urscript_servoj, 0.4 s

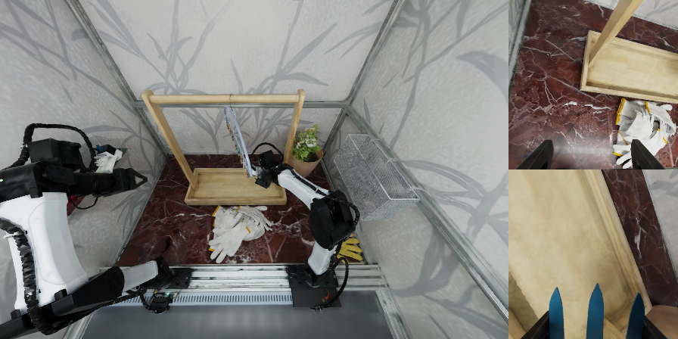R joints 26 105 81 -32 2 -45, 433 -108 149, 53 20 -82, 81 -40 43, 64. L joints 25 74 106 -91 22 7, 248 348 370, 58 -15 -80, 11 -96 26, 62. Camera -48 -58 798, 63 -1 -77, -1 -100 0
servoj([0.4498, 1.8278, 1.4134, -0.5576, 0.0435, -0.7856]) # right
rq_move(78) # right
servoj([0.4285, 1.2913, 1.8419, -1.5865, 0.3783, 0.1161]) # left
rq_move(83) # left

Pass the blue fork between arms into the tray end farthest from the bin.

servoj([0.4326, 2.0682, 1.7699, -0.9173, 0.0370, -0.6487]) # right
rq_move(191) # right
servoj([0.7151, 1.2990, 1.9134, -1.5258, 0.3916, 0.4034]) # left
rq_move(80) # left
